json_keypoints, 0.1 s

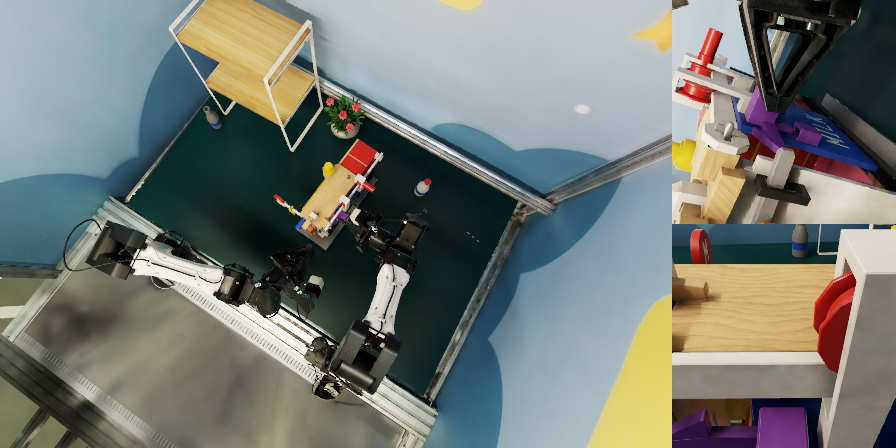R 366 -107 166, 6 96 -26, 100 -7 -1, 16. L 233 -67 181, 95 -23 -21, -29 -40 -87, 17. Camera 183 -180 1007, 18 11 -98, 53 -84 1
{"right": {"points": [358.9, -222.4, 197.7, 348.2, -105.7, 166.2, 384.3, -108.1, 166.0]}, "left": {"points": [119.0, -39.4, 207.1, 227.5, -74.1, 165.2, 238.4, -59.0, 197.5]}}

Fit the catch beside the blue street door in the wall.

{"right": {"points": [359.5, -222.7, 185.0, 355.9, -106.4, 154.2, 375.8, -107.5, 154.0]}, "left": {"points": [119.0, -39.5, 207.3, 227.7, -73.9, 165.6, 238.4, -59.0, 197.6]}}
